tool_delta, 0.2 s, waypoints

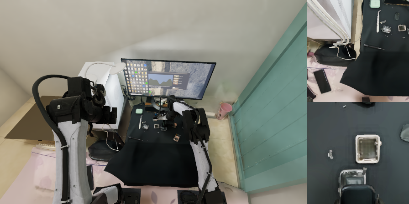R 71 871 503, -34 94 -1, -4 -1 100, 34. L -212 487 320, 2 87 49, 100 0 -3, 92. Camera 930, -1 78 63, 100 1 0

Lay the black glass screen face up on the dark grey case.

R493492531503498503496 L500500500
